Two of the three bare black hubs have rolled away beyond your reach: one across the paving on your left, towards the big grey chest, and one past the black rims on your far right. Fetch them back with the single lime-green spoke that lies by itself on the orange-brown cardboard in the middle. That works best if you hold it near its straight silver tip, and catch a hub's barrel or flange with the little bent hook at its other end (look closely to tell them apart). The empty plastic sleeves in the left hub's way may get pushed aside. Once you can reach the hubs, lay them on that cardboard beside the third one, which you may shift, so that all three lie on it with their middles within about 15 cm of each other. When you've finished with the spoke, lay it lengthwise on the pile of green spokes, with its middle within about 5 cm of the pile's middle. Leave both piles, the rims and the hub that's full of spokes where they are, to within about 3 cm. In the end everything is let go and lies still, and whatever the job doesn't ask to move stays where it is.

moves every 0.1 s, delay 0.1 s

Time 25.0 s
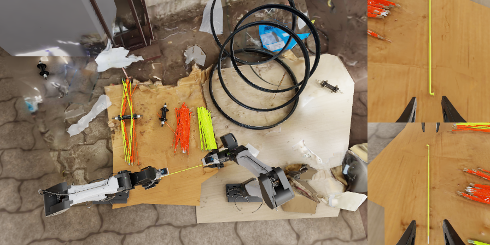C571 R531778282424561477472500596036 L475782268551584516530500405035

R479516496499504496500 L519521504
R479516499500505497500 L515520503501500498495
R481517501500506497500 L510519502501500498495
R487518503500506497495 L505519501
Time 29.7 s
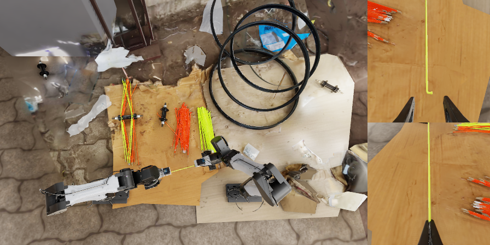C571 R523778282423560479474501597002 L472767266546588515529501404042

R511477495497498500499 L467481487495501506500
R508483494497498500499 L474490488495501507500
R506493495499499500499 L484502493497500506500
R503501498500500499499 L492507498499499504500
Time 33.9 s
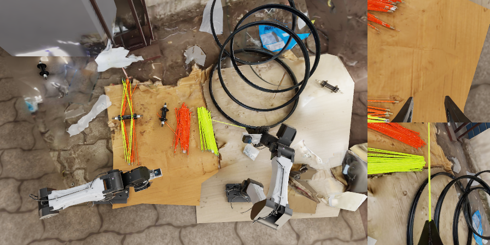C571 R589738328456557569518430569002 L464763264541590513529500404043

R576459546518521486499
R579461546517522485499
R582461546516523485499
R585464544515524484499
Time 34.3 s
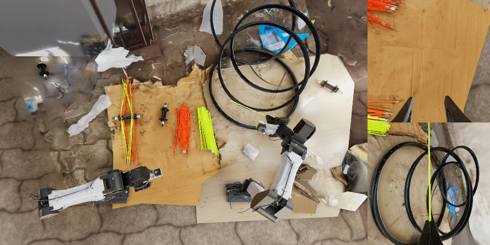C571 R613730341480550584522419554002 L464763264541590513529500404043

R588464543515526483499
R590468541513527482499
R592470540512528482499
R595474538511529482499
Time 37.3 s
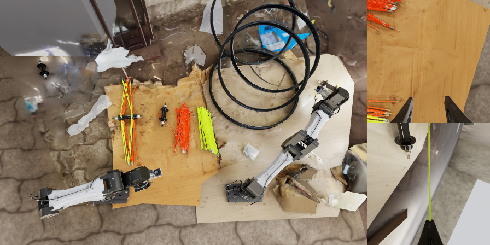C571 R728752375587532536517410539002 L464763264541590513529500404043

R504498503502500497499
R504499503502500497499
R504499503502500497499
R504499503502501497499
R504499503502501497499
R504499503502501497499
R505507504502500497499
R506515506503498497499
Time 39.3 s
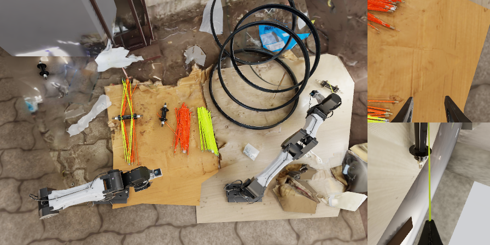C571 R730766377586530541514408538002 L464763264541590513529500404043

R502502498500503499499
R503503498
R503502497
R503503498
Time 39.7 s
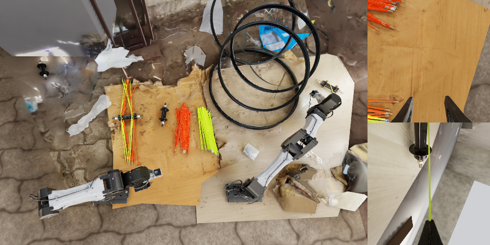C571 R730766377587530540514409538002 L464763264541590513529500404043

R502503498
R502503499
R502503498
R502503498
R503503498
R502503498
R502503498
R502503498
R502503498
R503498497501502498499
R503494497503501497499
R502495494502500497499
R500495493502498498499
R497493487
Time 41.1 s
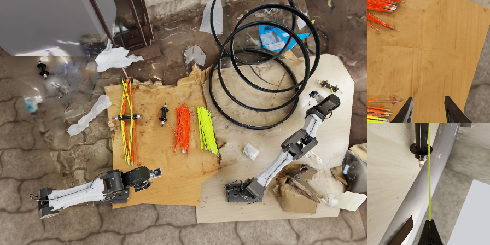C571 R730768376588527540512407535002 L464763264541590513529500404043

R495491482498498499499
R491490476496499500499
R487490474494499500499
R484489470493499500499
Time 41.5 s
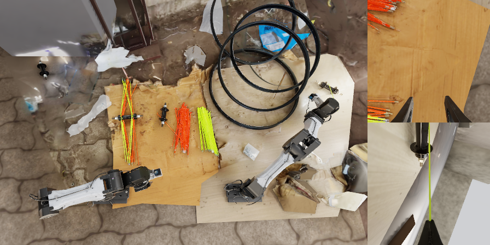C571 R727767370587528541513407535002 L464763264541590513529500404043

R482489468492499501499
R481490467492499501499
R481491466491499501499
R481491466491499501499
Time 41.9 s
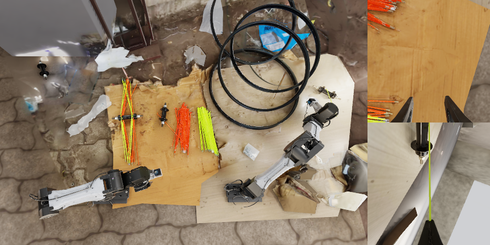C571 R721765361587531539514409540002 L464763264541590513529500404043

R481491466491499501499
R480492465491499501499
R479492465491499501499
R479493465490498501499
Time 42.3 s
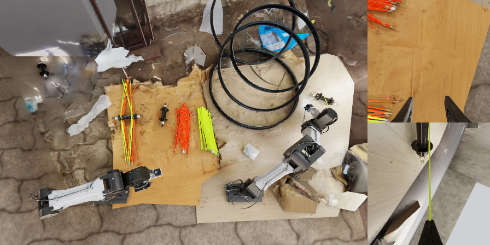C571 R714763350586534537516412544002 L464763264541590513529500404044

R478496464489498502499
R479495464491499501499
R478496464492499501499
R478497464494499501499
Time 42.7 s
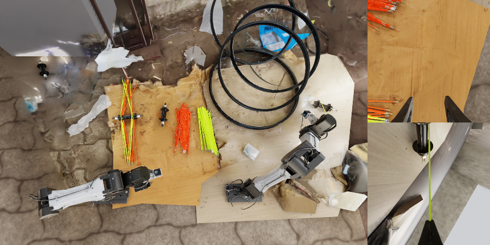C571 R707761340586537535516414549002 L464763264541590513529500404044

R478499465495498501499
R480499466496498500499
R480499468496498500499
R482500471496498500499
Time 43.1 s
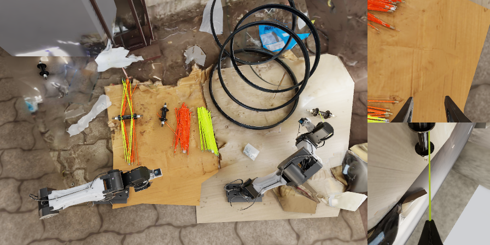C571 R701760329586538534517415550002 L464763264541590513529500404044

R483500474497498500499
R486500480497498500499
R488500486497498500499
R493496493495498502499
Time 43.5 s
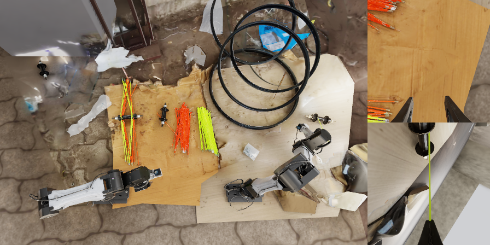C571 R697760322587538533517416551002 L464763264541590513529500404044

R496491498495498503499
R497481501495500503499
R498471502495501502499
R498463502496502500499
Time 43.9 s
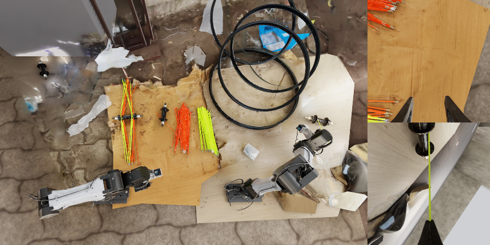C571 R697758321586541531520418554002 L464763264541590513529500404044

R499456502497502499499
R499460502498502499499
R499468501
R498483502500499500499
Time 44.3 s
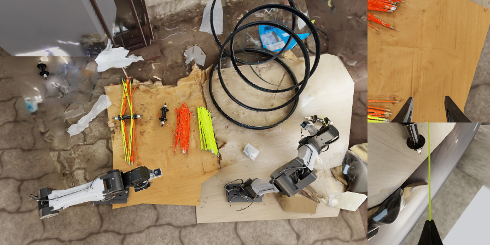C571 R698748322586541529520419555002 L464763264541590513529500404044

R497494503501497500499
R498494504501497499499
R499493504
R499493503
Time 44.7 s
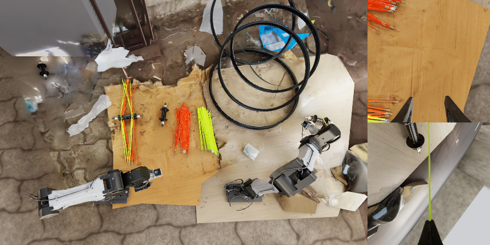C571 R697748322586542529521419555002 L464763264541590513529500404044

R499493502
R499493502
R499493502
R499493502
R499493502
R499493502
R499493502
R500493501
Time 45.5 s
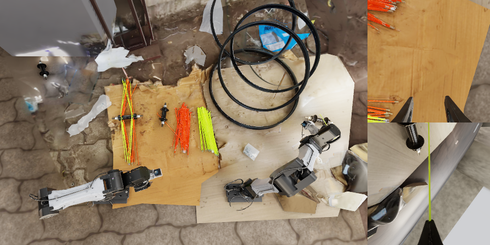C571 R697748322586542530520419556002 L464763264541590513529500404044

R500494501
R500494500
R500494500
R500494500
R500494500
R500494500
R500495500
R500497500
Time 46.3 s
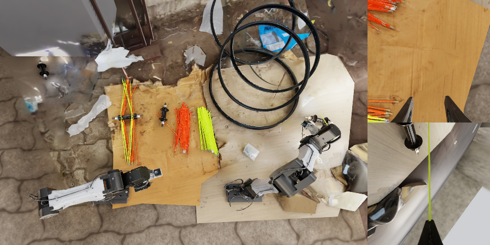C571 R697747322586541531519419555002 L464763264541590513529500404044

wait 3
R499493500 L504498505501497498500
R498487500501500501499 L507496510502495496500
R490482506505498503499 L509496515502491495500
R483480513508496505499 L508496520502487495500
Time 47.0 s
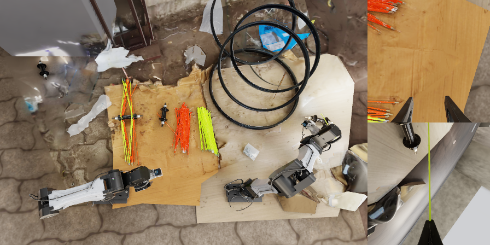C571 R696744322586541531519418555002 L465762265543589514531500405044

R469486516514495509499 L509496523501483493500
R458495517517495513499 L511494525500480491500
R445498518524496518499 L513491528499476488505
R436502519528496523499 L515489532499473486505
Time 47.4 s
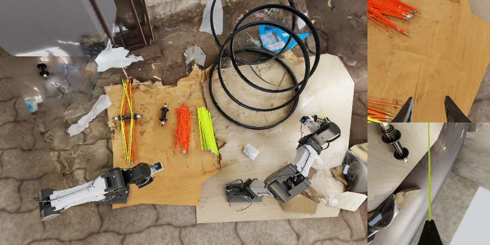C571 R686737327581539543521411541002 L467762270545587521546498411046

R430495525535495525499 L516487535498471484500
R429485530542494526499 L518485536498470482500
R425487529542494530499 L518483537498470480500
R424491528540494534499 L519481537498470478500
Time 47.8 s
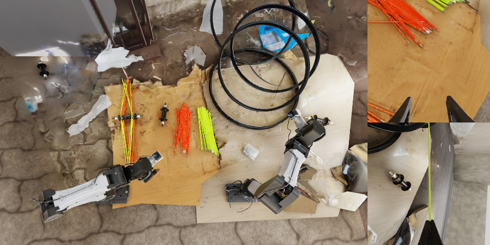C571 R662732336569535563537408511002 L472760279549581532568488427048

R423495526536494539499 L519478538498470477500
R423497524533493542499 L519477539497470476500
R425499520529495544499 L518475540497470475500
R427501517527496545499 L518471540498471474500
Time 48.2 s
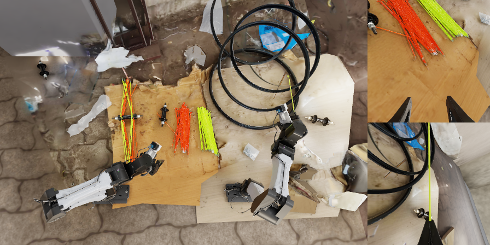C571 R636728344550531581567427487002 L477757287553574543581471449048

R430502515524498546499 L518469540498471473505
R434503513521499547499 L518468540498472472505
R433507515516499549499 L517467541498472471500
R431511517512497550499 L517465541499473471500
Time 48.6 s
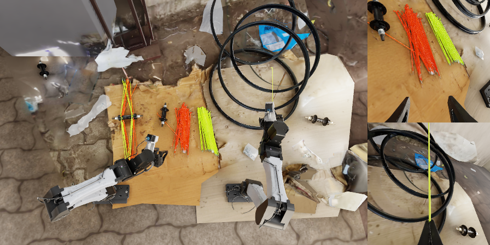C571 R610727349528529591592464483002 L482754296554566553584453473053

R428511516509496550499 L516464541499473470500
R427511516507495551499 L515464541499474469500
R422504515504491552499 L514464541499474468500
R417495515503488553499 L513464541499475468500
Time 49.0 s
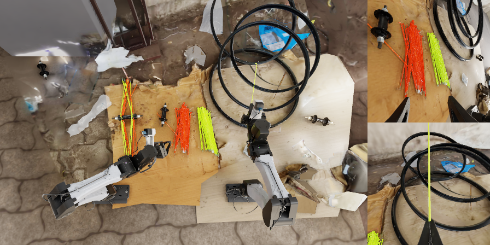C571 R584728354503528596599511493002 L487750306554556563575433496053

R414495513499487553499 L512464540499476467505
R410494512497485553499 L511464540499476467505
R412495510493486552499 L510464539500477466500
R415499508489487551499 L510464539500477466500
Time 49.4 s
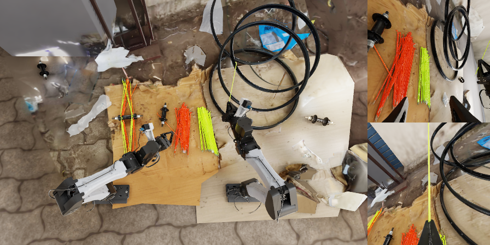C571 R557731356474526593582556507002 L492746315551546572554417514057

R417500507485487550499 L508464538500478466500
R417500505482487549499 L507464538500479466500
R417502503479487546499 L506466535501481468500
R417504502476487544499 L505469532501482470500
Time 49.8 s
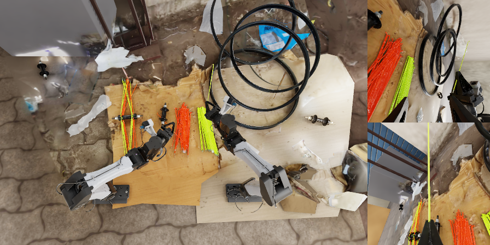C571 R531734358450524583548588504002 L495741325547536581527407525057

R422505500475487541499 L503472526502485474500
R427507499474487537499 L502474523502487477500
R439508499476489531499 L500476518503490482500
R448507499479490526499 L500478516503492485500
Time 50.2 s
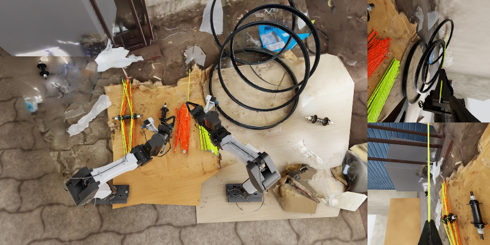C571 R507738357432520570515598486002 L497737330544528585506404528057

R462505499484493519499 L501487507501497491500
R472505500488495514499 L503494501500501496500
R488509502491500506499 L503495500
R500513506493503501499 L502495500
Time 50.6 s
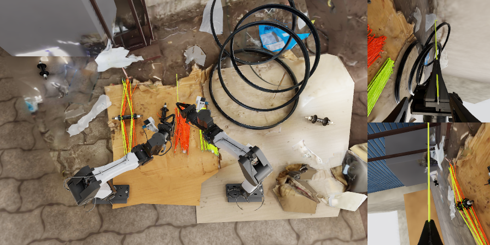C571 R499739357425517564500596474002 L498737331544527586502404529057

R502513506495504499499 L501495501
R501513505496503498499 L501495501
R500512505497502498499 L501495501
R501512505497502498499 L501495501
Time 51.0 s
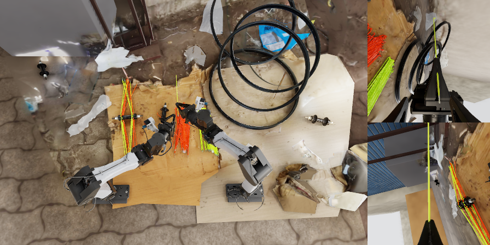C571 R499739357425518564499596472002 L498737331544527586502404529057

R501512505497502498499 L501495501
R500512504497502498499 L501495501
R500512504497502498499 L500495501
R500512504497502498499 L500495501
R500512505497502498499 L500495502
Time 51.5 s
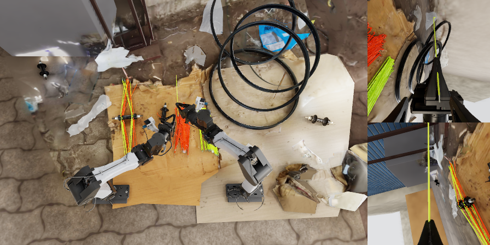C571 R499739357425518564499596471002 L498737331545527585502404529057

R500512505498502498499 L500495502
R500511504498502498499 L500495502
R500510504498501498499 L500495502
R500510504498501498499 L499495502
R500510504498501498499 L500495502
R499510504 L500495501
R499510503 L501495501
R499510503 L500495501
R499510503 L501495501
R499510504 L500496501
R499510504 L500495501
R499509503 L501495501
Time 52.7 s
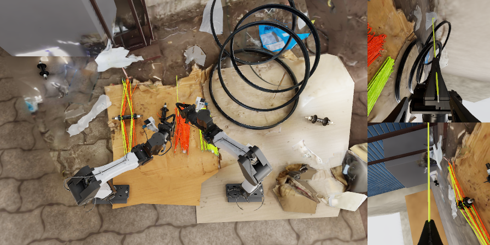C571 R499740357426519564499596471002 L498737331545527585502404529057

R499507503 L501495501
R499506503 L500496501
R499506503 L500495501
R499506503 L500496501
R499506503 L501495501
R499505503 L500495501
R499503503 L500495501
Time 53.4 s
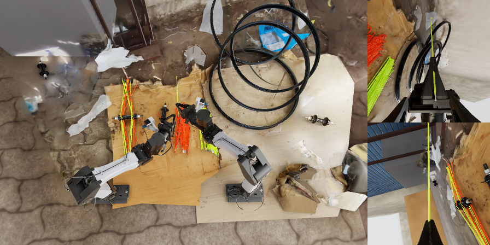C571 R499741357426520564500595470002 L498737331545527585502404529057

R499503503 L500495501
R499503502 L501495501
R500502502 L500495501
R500501502 L500495501
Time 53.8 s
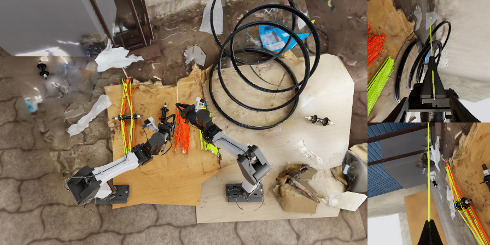C571 R499742357426521564500595470002 L498736331545527585501404529057

R500501502 L500496501
R499501502 L501496501
L501496500
R499501502 L501496500
R500501502 L501496500
L501496500
L501495501
L501496501
L500496500
L500497500
L500498500
L500498500
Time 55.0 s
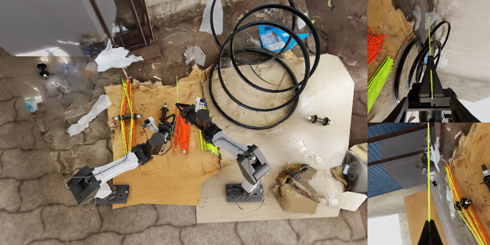C571 R499742357426521564500595470002 L498736331545526585501404529057

L500498500
L504495503501501498500
L507492506501501497500
L510492510502502497500
L512495512502502498500
L512504515
L512508516
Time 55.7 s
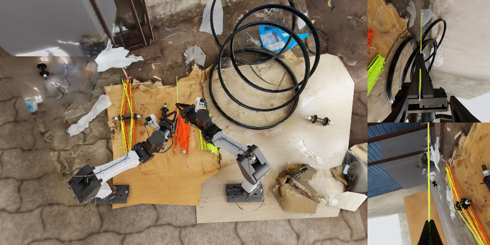C571 R499742357426521564500595469002 L501732334546522586497404527057

L511508516
L510508514
L508506510
L506506507
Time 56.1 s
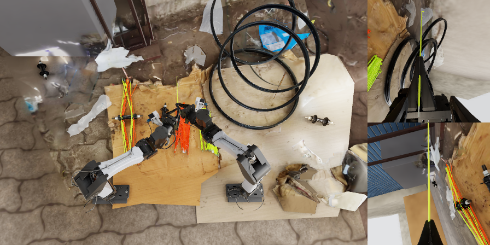C571 R499742358427521565500595469002 L503734338547522586497404527057

L501510503499500504500
R499499499 L497514500498498505500
R498499499 L497514499498498505500
R499499499 L497514499498499505500
L498514499498499505500
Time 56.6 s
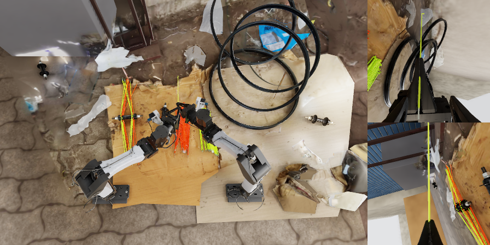C571 R500742358427521566500595470002 L503734339546522586497404527057

L498514499497499505500
L498514499497499505500
L498514499498499505500
L498512499498499504500
L498512499498499504500
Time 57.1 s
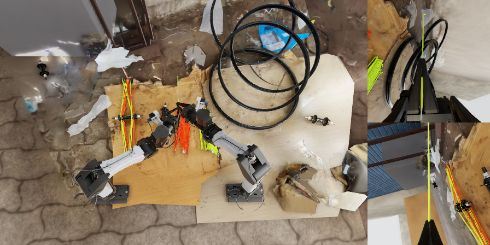C571 R500742358427521565500595470002 L503734339546524586498404528057

L498512499498499504500
L498512499498499504500
L498512499498499504500
L498512499498499504500
L499511499498499504500
L499510499499500503500
L500509500
L500508500
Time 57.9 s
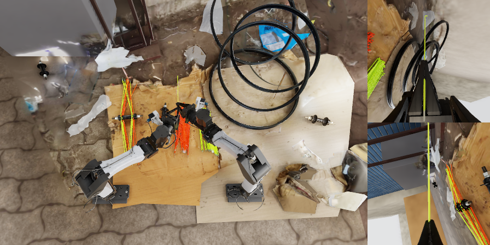C571 R500742358427521565500595470002 L503735339545525586498404528057

L501508499
L501507499
L500507499
L500508499
L501507499
L501507499
L500507499
L500507499
L504507499500500501484
L506506499500500500484
L506505499500500500479
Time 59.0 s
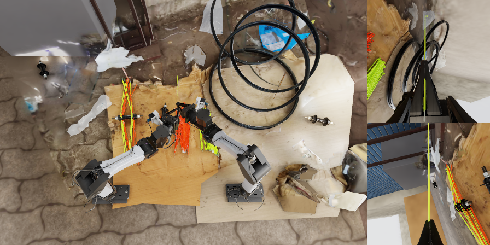C571 R500742358427521565500595470002 L503736339544525586499404529042

L504503500500500499488
L504499499501500499493
L504499499
L504499499
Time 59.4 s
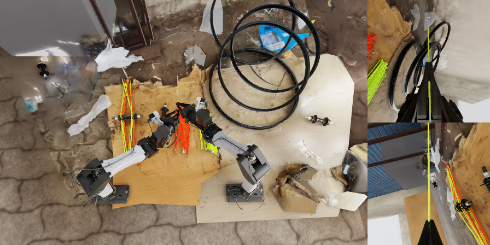C571 R500742358427521565500595470002 L503737339544526586500404529030

L504499499
L502499500501500498490
L501499499501501499490
L501499499501501499475
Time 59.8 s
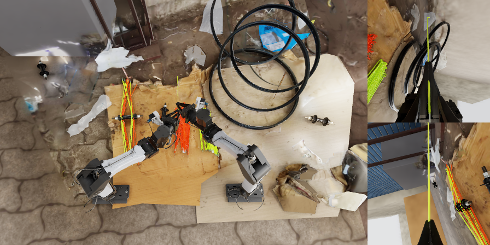C571 R500742358427521565500595470002 L503737339544525586499404529020

L501500499500501499479
L501501499500501499493
hold
hold
